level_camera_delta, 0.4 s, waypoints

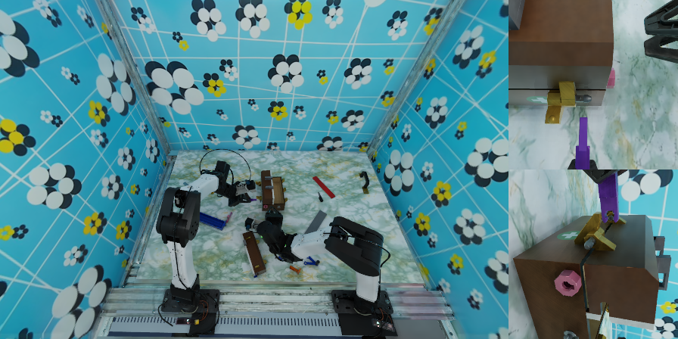R 65 801 441, -4 30 95, 6 -95 30, 23. L -34 805 497, 72 70 3, 2 2 -100, 7. Camera 883, -1 77 64, 100 1 0

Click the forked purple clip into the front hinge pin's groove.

R506507501500504498501 L501510500497499501493
